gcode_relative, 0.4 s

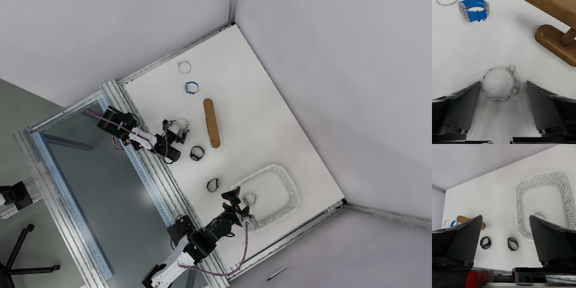R 302 -240 350, 93 9 -36, -6 -93 -37, 85. L 232 202 21, 85 40 -34, 43 -91 1, 84. Camera 246 -106 1397, 7 10 -99, 86 -51 1

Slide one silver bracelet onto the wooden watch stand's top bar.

T2 G91 G1 X-0.3 Y0.3 Z-0.4 A0.2 B0.1 C-0.3 S54.4
